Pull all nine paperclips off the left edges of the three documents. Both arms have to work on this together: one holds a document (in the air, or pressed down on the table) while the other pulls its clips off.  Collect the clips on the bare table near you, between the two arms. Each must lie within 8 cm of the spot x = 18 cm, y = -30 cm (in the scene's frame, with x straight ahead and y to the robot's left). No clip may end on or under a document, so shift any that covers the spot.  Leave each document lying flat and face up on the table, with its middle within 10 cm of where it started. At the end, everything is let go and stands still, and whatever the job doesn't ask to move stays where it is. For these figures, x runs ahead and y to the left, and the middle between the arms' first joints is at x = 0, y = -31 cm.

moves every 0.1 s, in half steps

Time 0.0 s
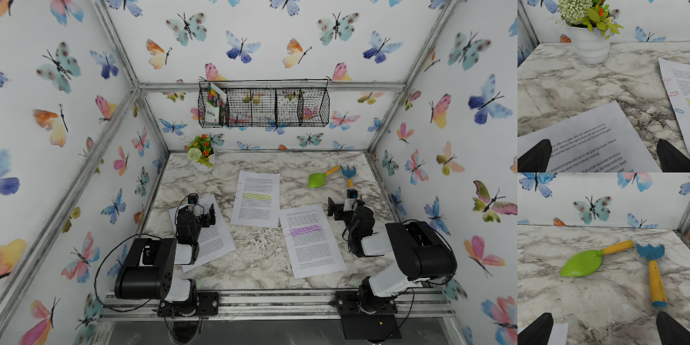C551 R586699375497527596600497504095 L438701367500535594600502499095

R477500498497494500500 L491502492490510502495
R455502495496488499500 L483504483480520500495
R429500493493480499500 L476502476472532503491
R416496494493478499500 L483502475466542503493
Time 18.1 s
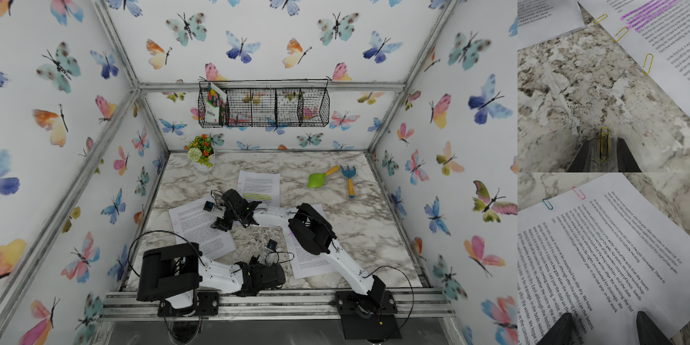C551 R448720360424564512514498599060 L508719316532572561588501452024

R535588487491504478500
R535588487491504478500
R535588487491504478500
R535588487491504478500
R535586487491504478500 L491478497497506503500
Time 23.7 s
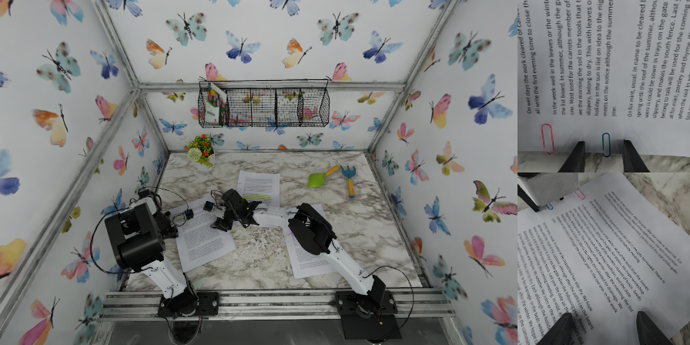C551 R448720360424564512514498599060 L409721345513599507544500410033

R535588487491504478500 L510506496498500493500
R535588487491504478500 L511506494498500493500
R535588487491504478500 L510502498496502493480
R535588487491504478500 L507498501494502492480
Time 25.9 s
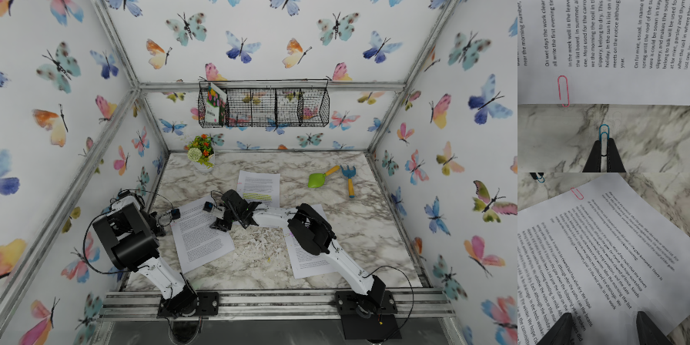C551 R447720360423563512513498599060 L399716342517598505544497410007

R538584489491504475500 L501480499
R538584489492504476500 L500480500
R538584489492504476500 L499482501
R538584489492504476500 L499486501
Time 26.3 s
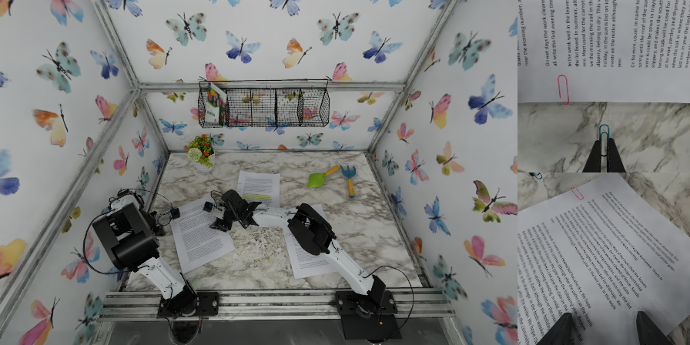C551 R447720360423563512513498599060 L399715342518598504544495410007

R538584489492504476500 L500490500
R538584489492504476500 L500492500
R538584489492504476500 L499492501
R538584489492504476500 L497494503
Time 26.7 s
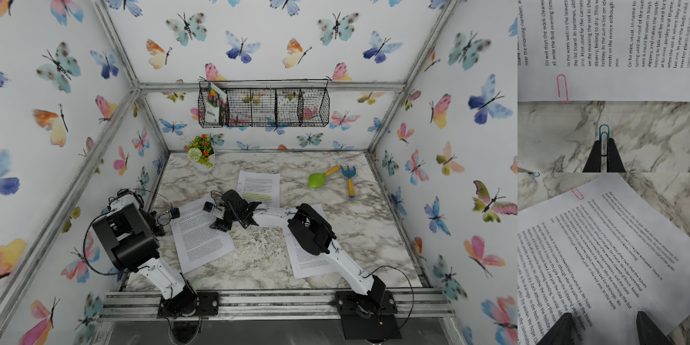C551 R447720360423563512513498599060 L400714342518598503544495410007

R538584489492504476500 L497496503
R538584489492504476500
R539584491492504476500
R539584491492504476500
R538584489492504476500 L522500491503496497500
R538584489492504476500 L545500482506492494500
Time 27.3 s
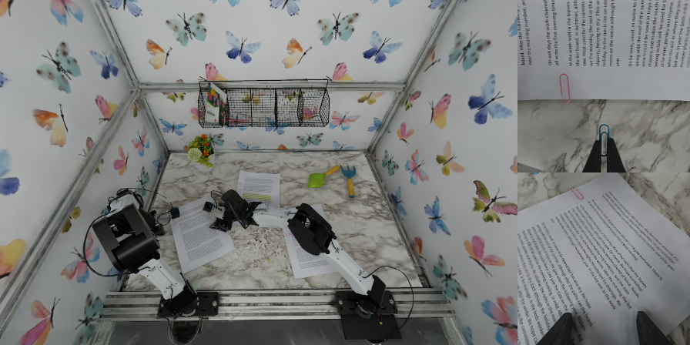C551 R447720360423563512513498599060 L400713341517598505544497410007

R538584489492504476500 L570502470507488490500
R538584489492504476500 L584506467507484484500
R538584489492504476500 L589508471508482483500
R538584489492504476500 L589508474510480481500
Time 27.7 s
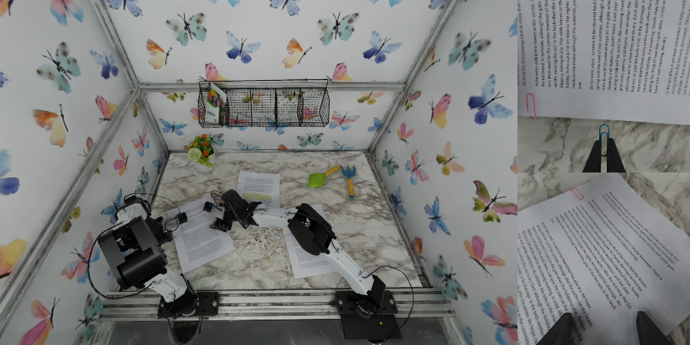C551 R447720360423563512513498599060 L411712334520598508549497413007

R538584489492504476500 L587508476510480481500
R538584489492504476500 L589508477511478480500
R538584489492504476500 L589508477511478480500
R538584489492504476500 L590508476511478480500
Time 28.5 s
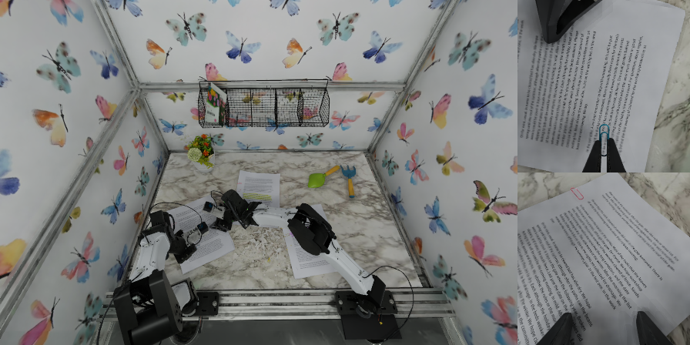C551 R447720360423563512513498599060 L437712324528593523560502420007

R538584489492504476500 L590506487508474477500
R538584489491504475500 L590506487508472477500
R538584489492504476500 L588506490507470476500
R538584489492504476500 L586506491505470477500
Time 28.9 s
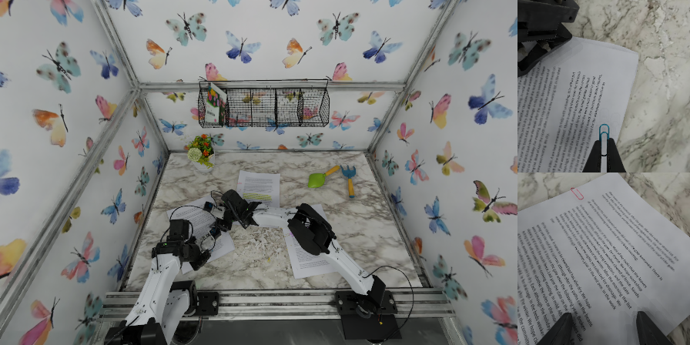C551 R447720360423563512513498599060 L452712320533589531563503423007

R538584489492504476500 L581508497505466480500
R538584489492504476500 L578508503505464483500
R538584489492504476500 L574508510507460484500
R538584489492504476500 L573504520510456484500
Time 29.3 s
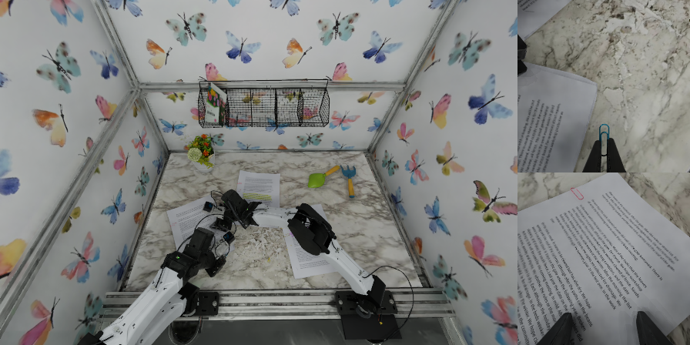C551 R447720360423563512513498599060 L466712316538586534566501425007

R538584489492504476500 L573500528514454486500
R538584489492504476500 L574498533515454484500
R538584489492504476500 L576498537517454483500
R538584489492504476500 L580492538521456481500
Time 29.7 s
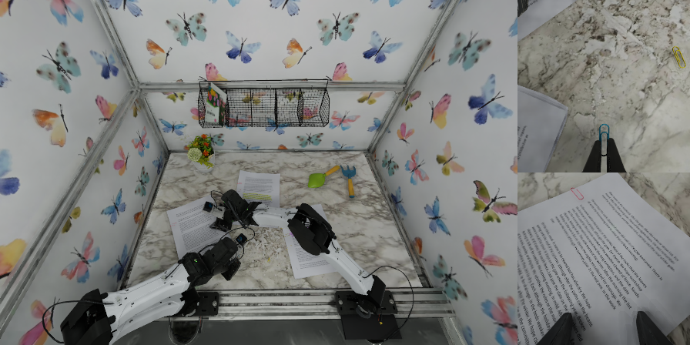C551 R447720360423563512513498599060 L478715315535585539573502432007

R538584489492504476500 L587486539524458478500
R538584489492504476500 L596476539526460475500
R538584489492504476500 L600468541528462471500
R538584489492506476500 L594466538526466470500
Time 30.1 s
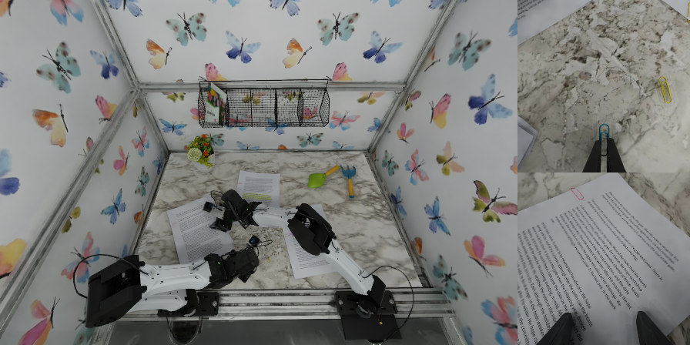C551 R447720360423563512513498599060 L490716316531582548580506440007

R539584491492506476500 L576468534524470473500
R539584491492506476500 L559484529519474477500
R539584491491506475500 L547498523515478481500
R539584491491506475500 L540506519512482484500
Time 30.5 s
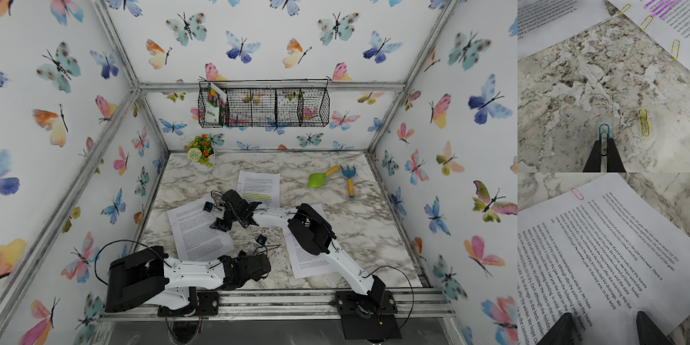C551 R447720360423563511513498599060 L497716318530577556585505447007

R539584491491506475500 L533502518511486486500
R539584491491506475500 L529498516511490486500
R539584491492506476500 L522500515510492487500
R539584491492506476500 L516506512508492489500
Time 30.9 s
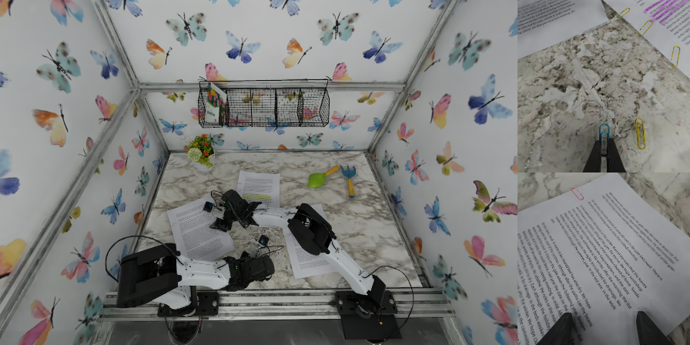C551 R447720360423562511513498599060 L500718319531575558586504450007

R539584491491506475500 L513512510507494490500
R539584491491506475500 L509516508505494491500
R539584491491506475500 L504514507507494493500
R539584491491506475500 L500510506506494494500
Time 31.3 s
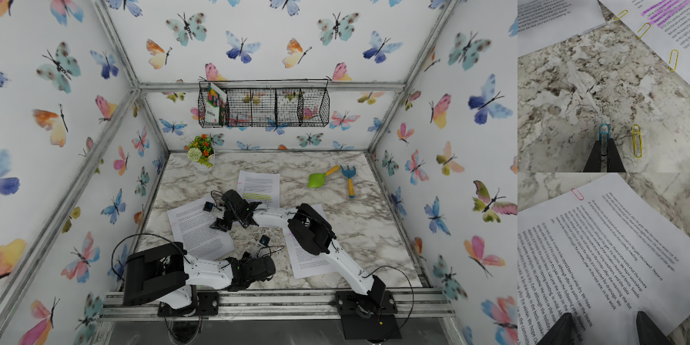C551 R447720360423562511513498599060 L501719320532574559587502450007

R539584491491506475500 L500504506506494494518
R539584491491506475500 L497502506506494497518
R539584491491506475500 L497502506506496497512
R539584491491506475500 L497502506506496497500
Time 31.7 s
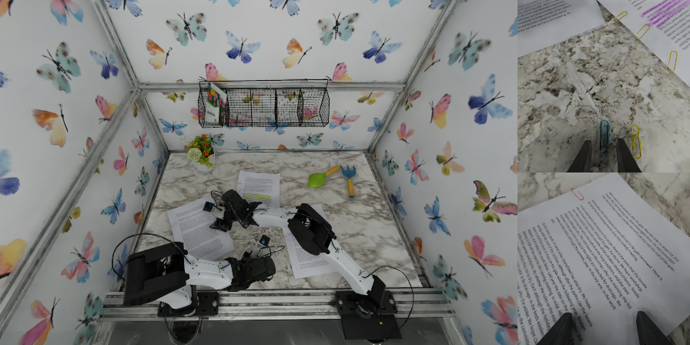C551 R447720360423562511513498599060 L502719320532574559587502450024

R539584491491506475500 L497502506506496497500
R539584491491506475500 L497502506506496497500
R539584491491506475500 L497502506506496497500
R539584491491506475500 L496504504504496499500
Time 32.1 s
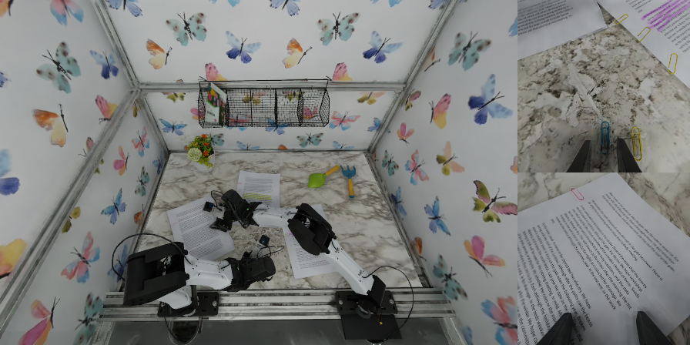C551 R447720360423562511513498599060 L502719320532573560587502451024

R539584491491506475500 L497504503
R539584491491506475500 L499504501
R539584491491506475500
R539584491491506475500
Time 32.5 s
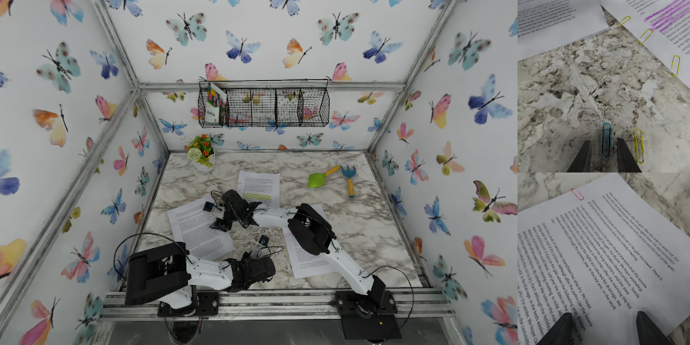C551 R447720360423562511513498599060 L501719320532572562588502452024

R539584491491506475500
R539584491491506475500
R539584491491506475500 L491478497494504503500
R539584491491506475500 L484454496489510506500
R539584491491506475500 L460452495485514507500
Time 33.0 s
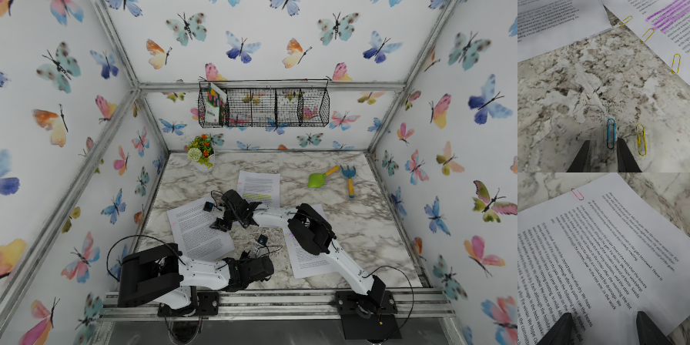C551 R447720360423562511513498599060 L500716320532573560587501452024

R539584491491506475500 L442460494482518510500
R539584491491506475500 L422488486479522516500
R539584491491506475500 L408510475476526522500
R539584491491506475500 L402522469475528523500
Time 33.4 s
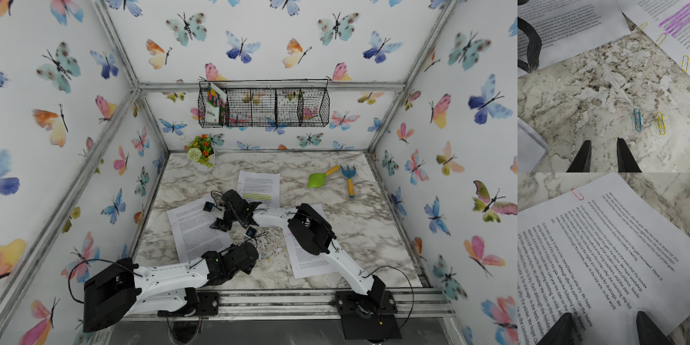C551 R447720360423562511513498599060 L488710322533577555586500449024

R539584491491506475500 L406520468475528523500
R539584491491506475500 L410518469475530520500
R539584491491506475500 L413518466475532520500
R539584491491506475500 L413518466473532519500
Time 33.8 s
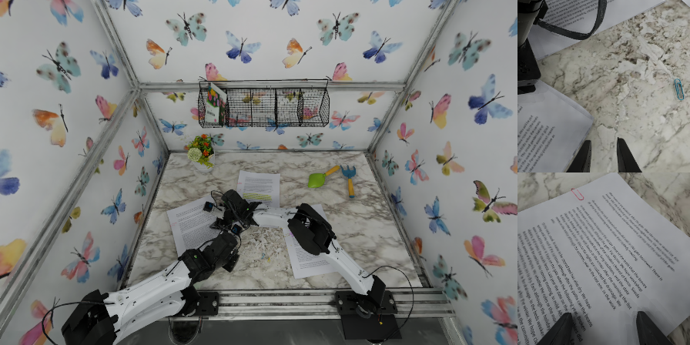C551 R447720360423562511513498599060 L473710322529583547584502445024

R539584491491506475500 L417516465475536517500
R539584491491506475500 L422514469473538516500
R538584489491506475500 L429506473475542512500
R539584491491506475500 L439496483478544509505
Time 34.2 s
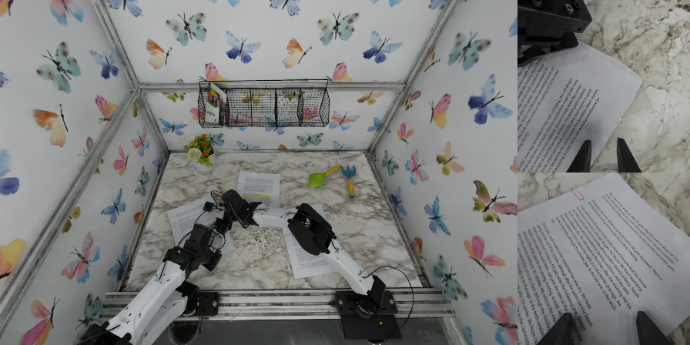C551 R447720360423562511513498599060 L455714321521591535582503442025

R539584491491506475500 L446486495483546503505
R539584491491506475500 L449482507486546503500
R539584491491506475500 L448482517489544503500
R539584491491506475500 L450482526492542503500
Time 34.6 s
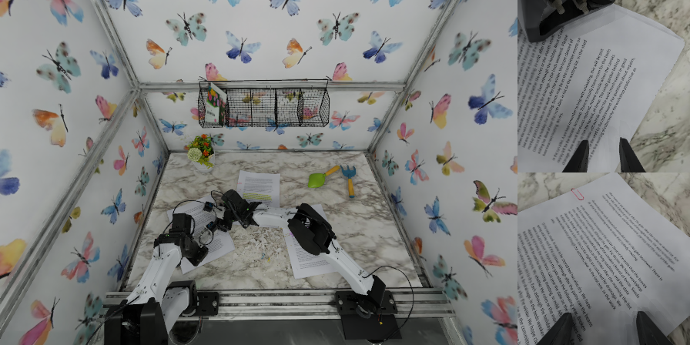C551 R447720360423562511513498599060 L443714323518596521575500434029

R539584491491506475500 L447482535494540503500
R539584491491506475500 L447482541494536503500
R539584491491506475500 L444482546496534504500
R539584491491506475500 L444484549494530506500
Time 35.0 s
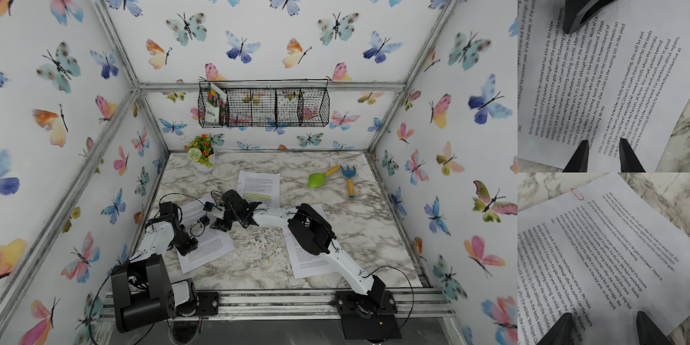C551 R447720360423562511513498599060 L432714330516598513566499425029

R539584491491506475500 L443486551493528507500
R539584491491506475500 L443486551492526509500
R539584491491506475500 L440486551492524509500
R539584491491506475500 L440488548490522510500
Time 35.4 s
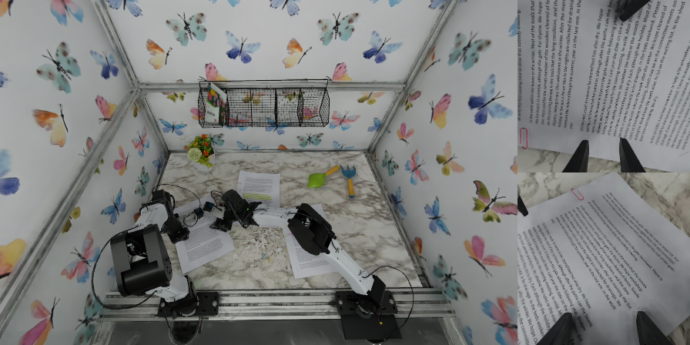C551 R447720360423562511513498599060 L421714340510599508558501419029

R539584491491506475500 L439488546489520509500
R539584491491506475500 L440490545489520509500
R539584491491506475500 L440490545486518509500
R539584491491506475500 L446494539486518509505
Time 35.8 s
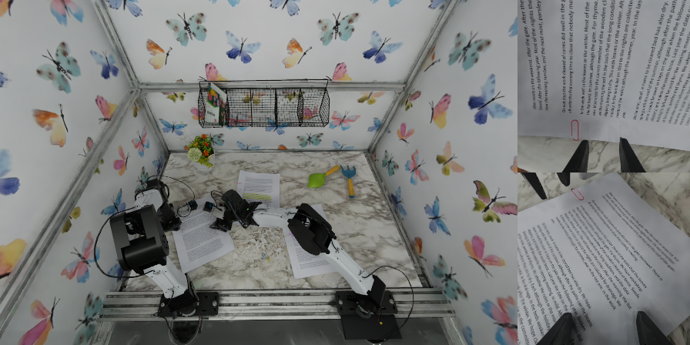C551 R447720360423562511513498599060 L410714351502600503552502414030

R539584491491506475500 L453498532487516507505
R539584491491506475500 L471498513489514503500
R539584491491506475500 L484510499491510497500
R539584491491506475500 L496520493494506494500
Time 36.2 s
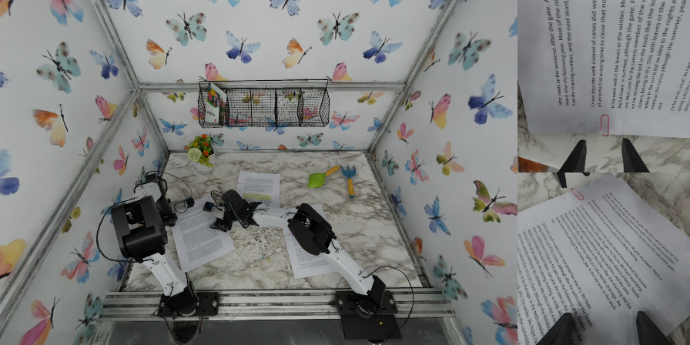C551 R447720360423562511513498599060 L405715355497600500547501412033

R539584491491506475500 L501518493496504493500
R539584491491506475500 L504522493497502492500
R539584491491506475500 L507522490497502492500
R539584491491506475500 L507524490497502492500
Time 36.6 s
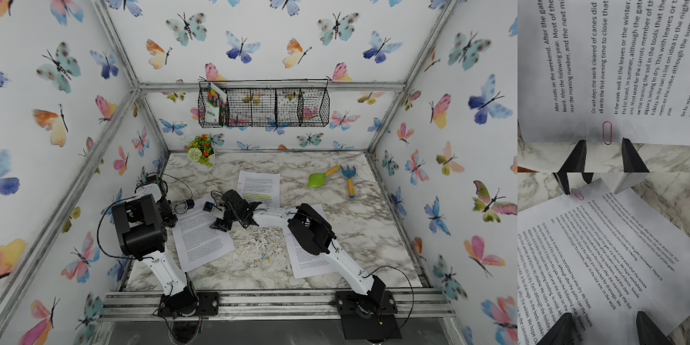C551 R447720360423562511513498599060 L404718355496600500546501411033

R539584491491506475500 L507520490497502492500
R539584491491506475500 L507518493497502492500
R539584491491506475500 L508518491497502492500
R539584491491506475500 L507520490497500492500
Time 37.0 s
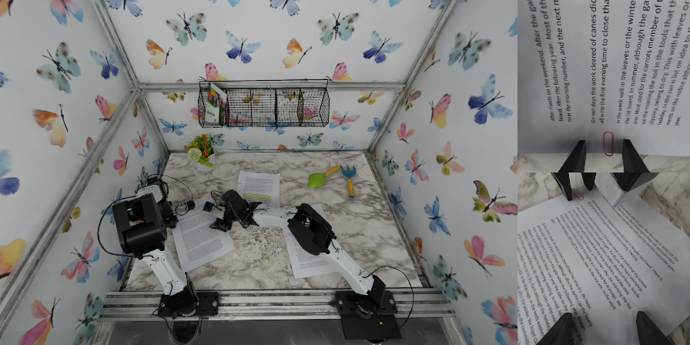C551 R447720360423562511513498599060 L404721355496600500546502411033

R539584491491506475500 L508518489497500492500
R539584491491506475500 L508512489497500492500
R539584491491506475500 L508510489496502490500
R539584491491506475500 L510510487494502492500
R539584491491506475500 L510510487494500492500
R539584491491506475500 L508510489496500490500
R539584491491506475500 L508510489497500492500
R539584491491506475500 L507510490496502493500
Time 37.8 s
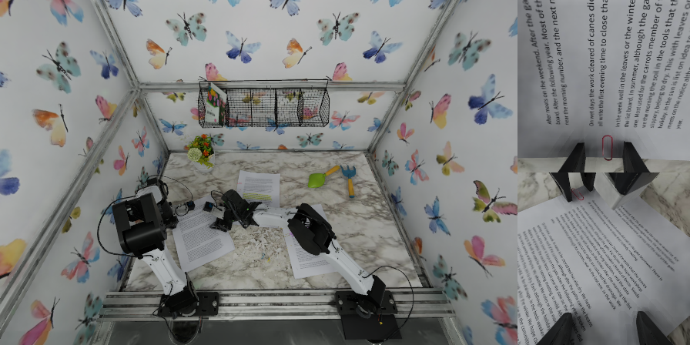C551 R447720360423562511513498599060 L404721355497600500546501411033

R539584491491506475500 L507510490494502494500
R539584491491506475500 L507510490494502494500
R539584491491506475500 L507510490496500496500
R539584491491506475500 L507506493493500493480
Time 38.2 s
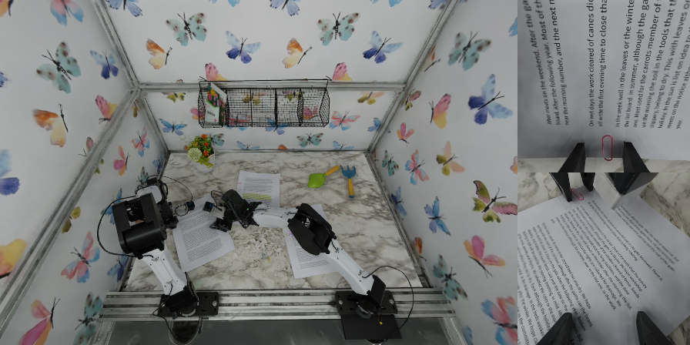C551 R447720360423562511513498599060 L404721355498600500546501411029

R539584491491506475500 L504502496489500492480
R539584491491506475500 L503502500490500493481
R539584491491506475500 L500502506496500496491
R539584491491506475500
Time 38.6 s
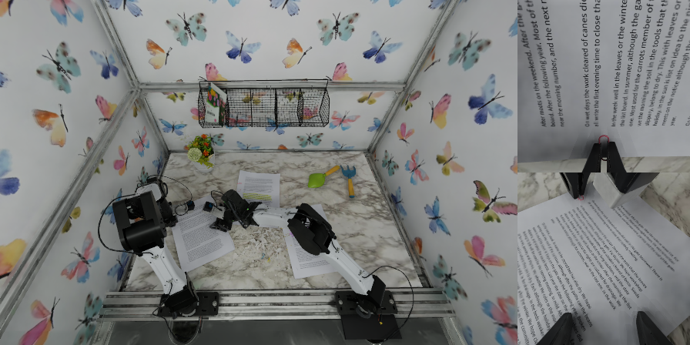C551 R447720360423562511513498599060 L404721355500600496546496411007

R538584489491506475500
R539584491491506475500 L500498500
R539584491491506475500 L499490499
R539584491491506475500 L486488495
R539584491491506475500 L472484492
R539584491491506475500 L460480487
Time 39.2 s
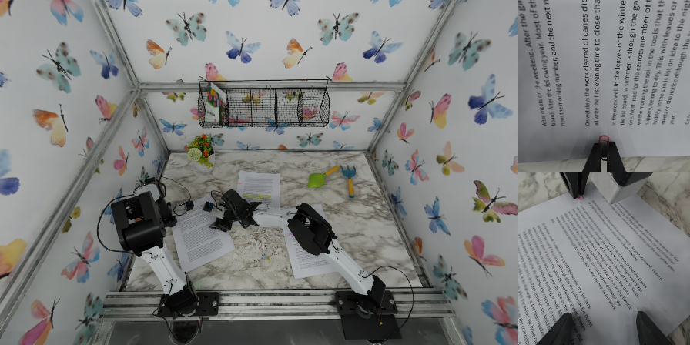C551 R447720360422562511513498599060 L404721354504600497545495411007

R539584491491506475500 L453476485
R539584491491506475500 L447474485497500506500
R541584489490506473500 L453474494500500508500
R542586488490504473500 L449460501502502510500
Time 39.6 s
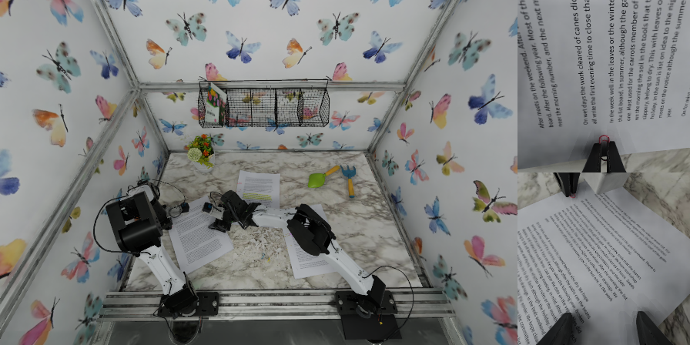C551 R446720359422561512513497599060 L401721351508599493545491411007

R544584489490504473500 L442446503504502513500
R544584489490504473500 L445446508506500514500
R546586489488504472500 L451454511507500515500
R546584489488504472500 L473464510506502511500
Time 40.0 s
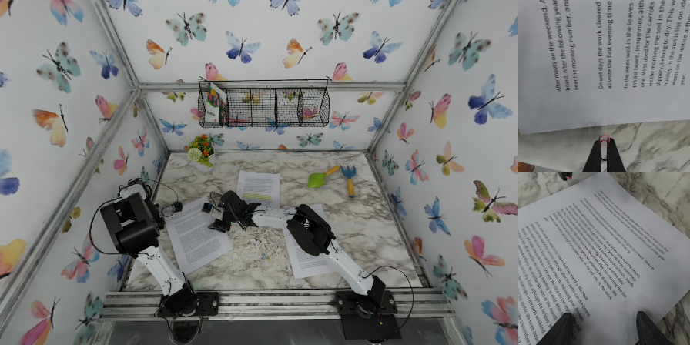C551 R446720359422561512513497599060 L394718350504600493547492412007

R545584488488504472500 L493470507503504506500
R545582488488504472500 L496472507504502504500
R546584489488504472500 L497472509504502504500
R546584489488504472500 L499474507
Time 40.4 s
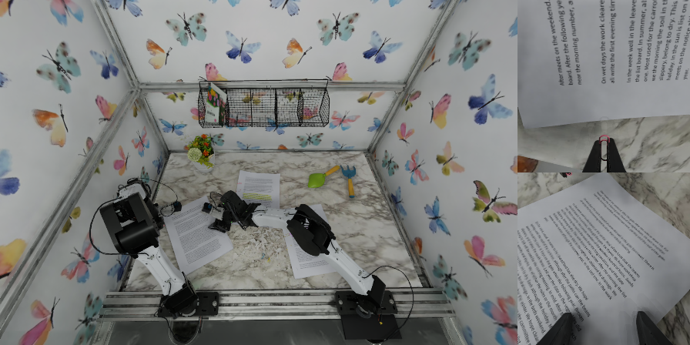C551 R446720359422561512513497599060 L393717351502600494546493412007

R545582488488504472500 L500476506
R545584488488504472500 L501484504
R546584489488504472500 L503492500
R546584489488504472500
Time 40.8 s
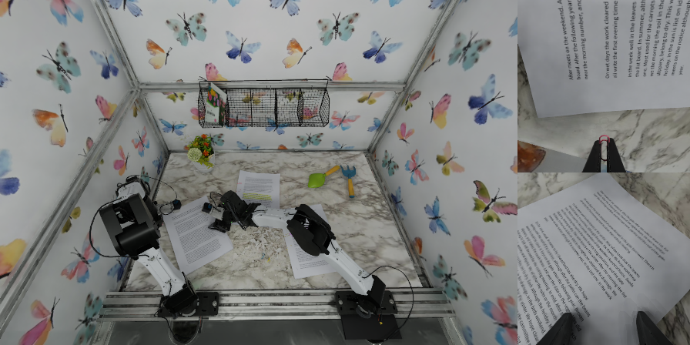C551 R446720359422561512513497599060 L393714351501600495546495411007

R545584488488504472500
R545584488488504472500
R545584488488504472500
R546558489488504472500 L523502497
R545532488488504472500 L544502492
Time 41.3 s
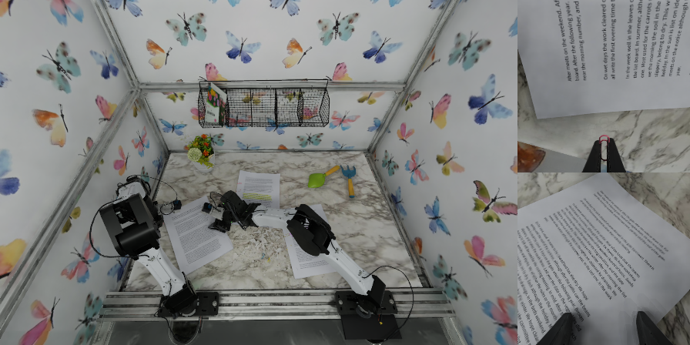C551 R446720359422561512513497599060 L395714351501600495545495411007

R545504488488504472500 L568502485
R545478488490504473500 L577504483
R544452489491504475500 L579506484503492500500
R535424492493504479500 L579508484503490500500
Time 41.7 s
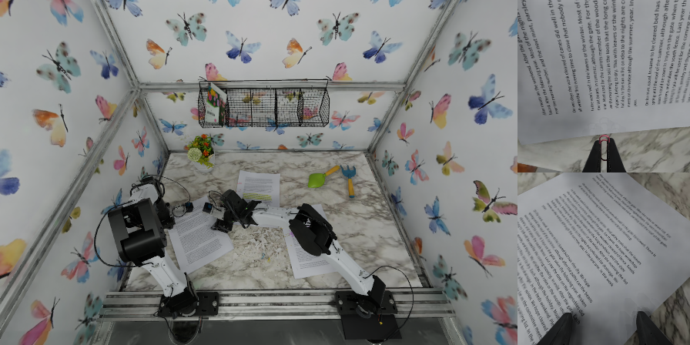C551 R450720358429570510515500599060 L408713348501600494542495409007

R540410508494502486500 L579508484503490500500
R546398522498502493500 L579508487503490500500
R557396541503502500500 L579508487503488500500
R562394554507502507500 L579508487503488497500
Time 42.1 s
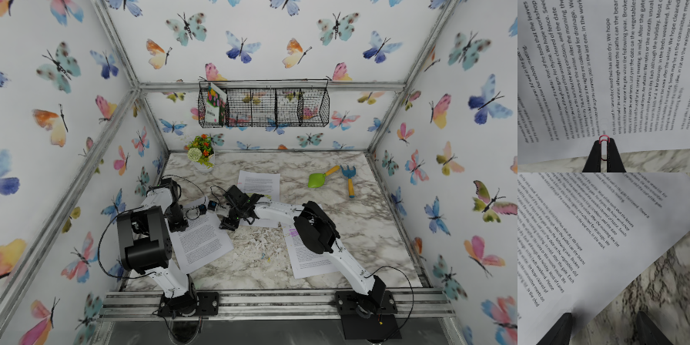C551 R460720360440580508517503598060 L421713346499600495541496409007

R561396558509500511500 L579508487503488497500
R555396556510498515500 L580508486503488497500
R546394553510494518500 L583508486503488497500
R543394550512492520500 L585508484501486496500
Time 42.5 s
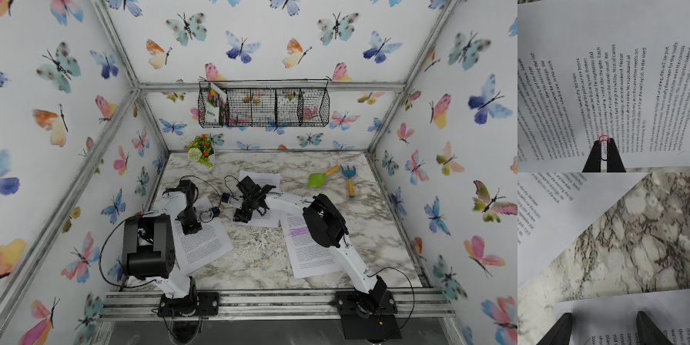C551 R474720368445583508521504598060 L434712343498600496540497409007

R542394552510492521500 L582508484501486496500
R542394549510492521500 L582510484501484496500
R542394549513492521500 L583510483500486497500
R543394550513492521500 L585510484500486497500
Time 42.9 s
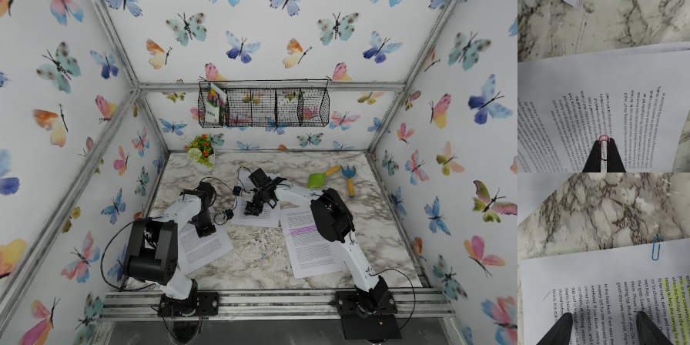C551 R486720375447585508521504598060 L448712341498600497540498408007

R543396550512492520500 L583510483500484497500
R543396553512492520500 L580510483501484496500
R543396553513492518500 L582508484501484496500
R541392556515492520500 L583508486501484496500
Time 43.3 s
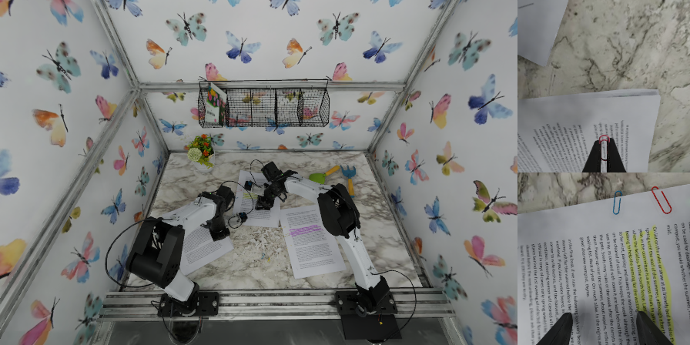C551 R498720382450586506522506597060 L461712337497600498540499408007

R538390559517492519500 L585508487500484497500
R539394560517492519500 L588506493501484496500
R542404560516492518500 L588508496499486496500
R544412559514492517500 L586510491499486496500
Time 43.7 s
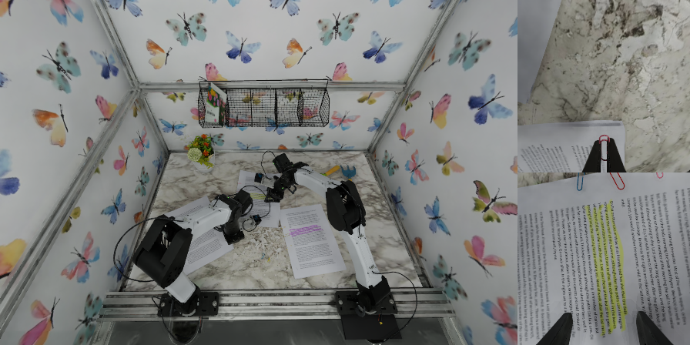C551 R510715390450586507522505597060 L475712335498600499541500409007

R528442546513494515500 L586512491497486497500
R513472532512494514500 L586510488499486499500
R493482516509492514500 L588510490499486499500
R482476510509492514500 L585510487497486500500
